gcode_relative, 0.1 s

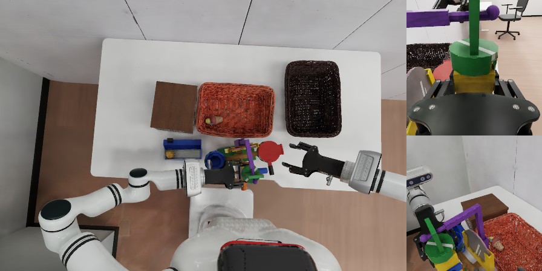R 281 -144 269, 24 78 -57, 92 -38 -13, 55. L 220 -15 216, 12 -97 -22, -99 -11 -5, 44. Camera 275 115 955, 8 1 -100, 5 -100 -1

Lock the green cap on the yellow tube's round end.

T1 G91 G1 X0.0 Y0.0 Z0.0 A0.0 B0.0 C0.0 S55.4
T2 G91 G1 X0.0 Y0.0 Z0.0 A0.0 B0.0 C0.0 S1.8
